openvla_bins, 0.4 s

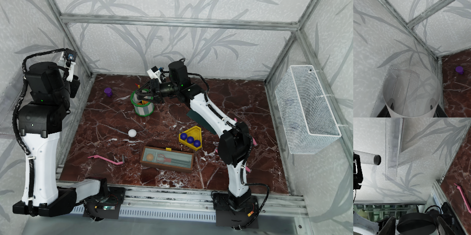R -148 -92 803, -98 19 9, 15 34 93, 44. L -388 -150 653, -38 -60 70, 76 23 61, 41. Camera 972, 0 -51 -86

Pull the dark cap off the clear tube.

128 128 128 128 128 128 0 96 111 124 147 137 97 0
